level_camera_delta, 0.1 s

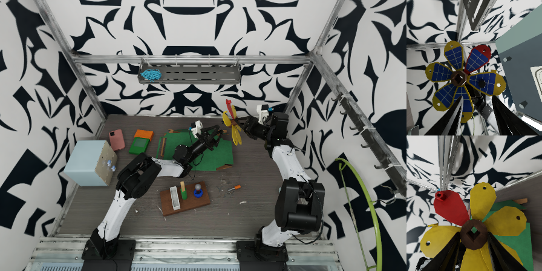R 166 629 569, -70 25 67, 49 85 19, 45. L 74 640 536, 75 -49 45, -41 -87 -27, 53. Camera 914, 1 78 62, 100 -1 0

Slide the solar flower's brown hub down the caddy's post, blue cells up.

R489472483507496506455 L500500500500500500501
